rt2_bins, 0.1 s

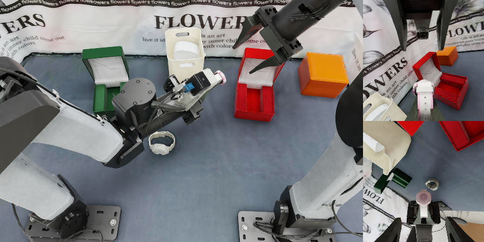R 299 -130 219, -3 57 -82, -72 -58 -37, 60. L 271 -62 167, 62 -79 -2, -73 -56 -39, 12. Camera -84 -15 607, 50 3 -86, 4 -100 -1

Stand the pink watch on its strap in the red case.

0 128 128 128 128 128 128 90 128 128 128 128 128 128 231
